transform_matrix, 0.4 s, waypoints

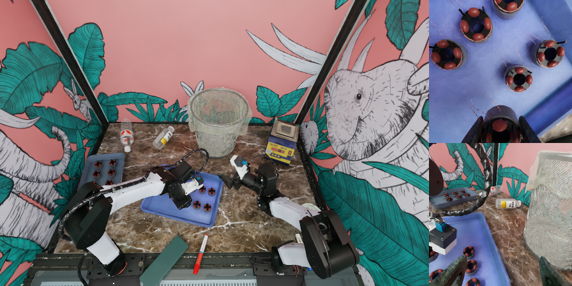R 324 -103 185, 60 79 -17, 80 -60 5, 80. L 231 66 60, 7 -23 -97, -81 -58 8, 35. Camera -125 -23 900, 63 -4 -77, -1 -100 4
right matrix: 0.058 0.802 0.595 0.324 0.165 -0.596 0.786 -0.103 0.985 0.053 -0.166 0.185; gripper: 0.080
left matrix: 0.582 -0.810 0.071 0.231 -0.781 -0.581 -0.227 0.066 0.225 0.077 -0.971 0.060; gripper: 0.035

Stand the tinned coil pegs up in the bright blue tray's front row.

right matrix: 0.053 0.797 0.602 0.324 0.163 -0.602 0.782 -0.103 0.985 0.057 -0.161 0.185
left matrix: 0.551 -0.824 0.135 0.241 -0.801 -0.567 -0.192 0.068 0.235 -0.002 -0.972 0.034; gripper: 0.022
